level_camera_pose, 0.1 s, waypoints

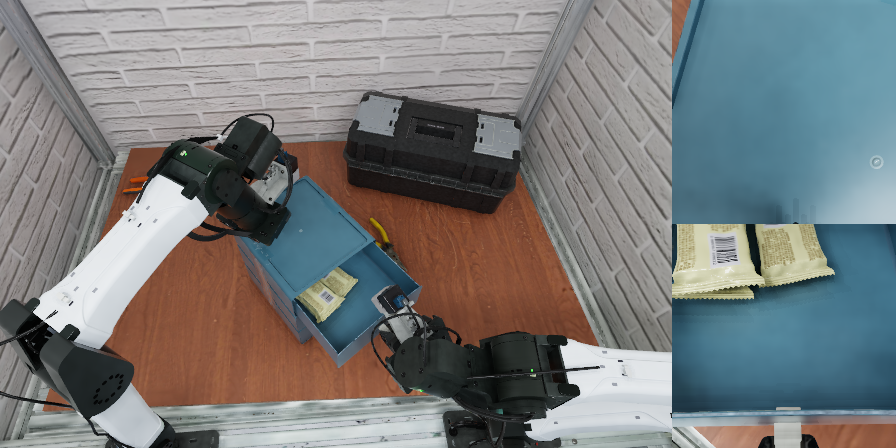R 82 635 224, -47 66 59, 77 -2 63, 11. L -118 585 395, 19 94 29, 86 -1 -52, 0. Camera 824, 0 82 57, 100 0 0
R520659306453566559577498563011 L471646349519594529586499448000

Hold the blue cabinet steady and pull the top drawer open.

R525659300452565559577499564000 L471650349516596525586499448000
